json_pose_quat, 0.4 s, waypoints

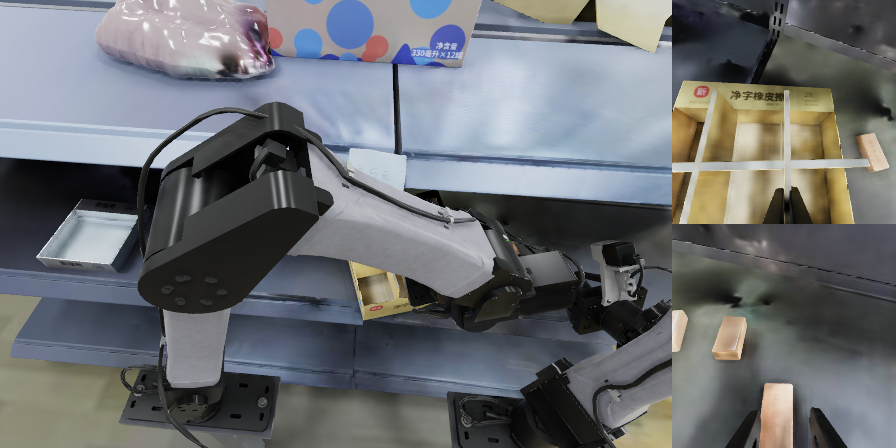R 234 -350 35, 88 21 -43, 27 -96 9, 35. L 206 -83 103, 75 9 -66, 26 -95 17, 5. Camera -125 41 574, 64 3 -77, 8 -100 2
{"right": {"position": [0.234, -0.350, 0.035], "rotation": [0.037, -0.833, -0.138, -0.534], "gripper": 0.035}, "left": {"position": [0.206, -0.083, 0.103], "rotation": [0.021, 0.897, 0.157, 0.412], "gripper": 0.005}}

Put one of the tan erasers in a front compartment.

{"right": {"position": [0.224, -0.347, 0.013], "rotation": [0.074, -0.846, -0.095, -0.519]}, "left": {"position": [0.226, -0.098, 0.087], "rotation": [0.003, 0.904, 0.161, 0.396], "gripper": 0.002}}
